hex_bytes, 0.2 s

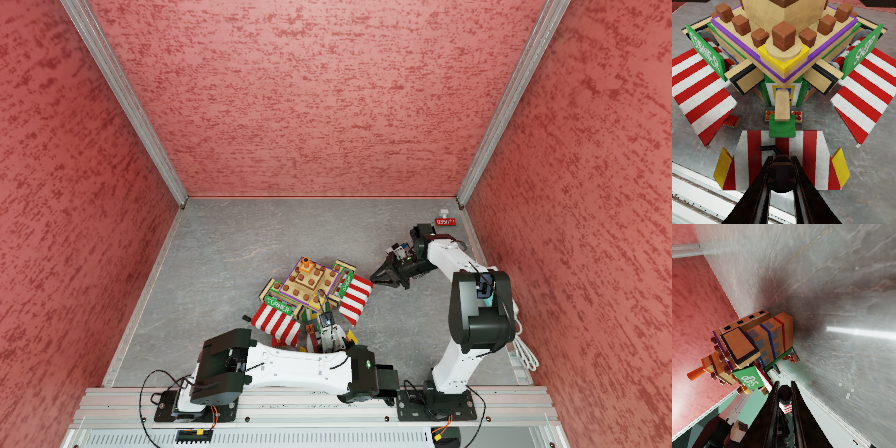R 125 787 433, -79 61 -1, 58 75 -31, 12. L -12 782 246, -25 69 68, 94 2 33, 20. Camera 893, 1 77 63, 100 -1 0

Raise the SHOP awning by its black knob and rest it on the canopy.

80080080080581180DFFF84B8038487F98027FDF34
